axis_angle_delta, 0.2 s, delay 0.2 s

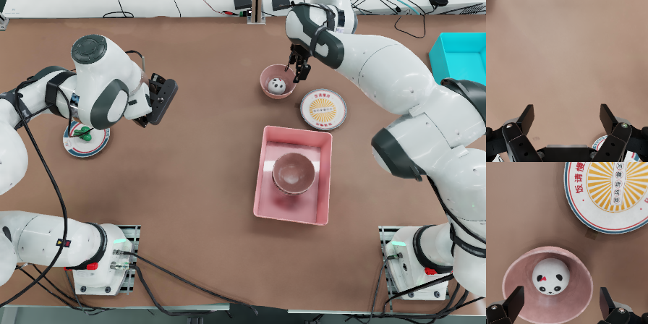R 600 -133 138, -11 18 -98, -99 -12 9, 83. L 393 302 253, 17 -8 -98, -87 45 -19, 88. Camera -44 25 1046, 32 2 -95, 1 -100 -2

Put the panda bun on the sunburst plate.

right position: 1.1 2.7 -1.5; rotation: -0.65 -0.46 0.61 10.6; gripper: 8.3
left position: 0.0 0.0 0.0; rotation: -0.76 0.51 0.40 0.1; gripper: 8.8
